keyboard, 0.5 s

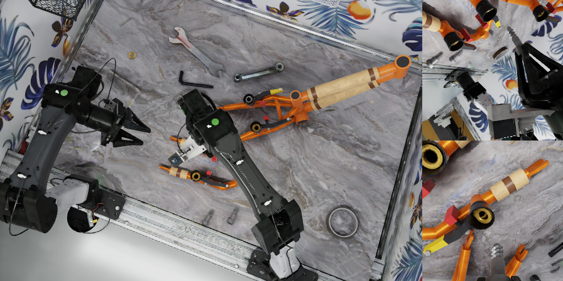R -10 1019 266, -6 99 16, -61 -16 78, 20. L -175 955 258, 83 51 -23, 53 -58 62, 39. Camera 1181, 0 97 25, 100 0 0

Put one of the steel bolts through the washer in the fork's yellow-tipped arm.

R> a1 f14 w1 k2 l1 x20
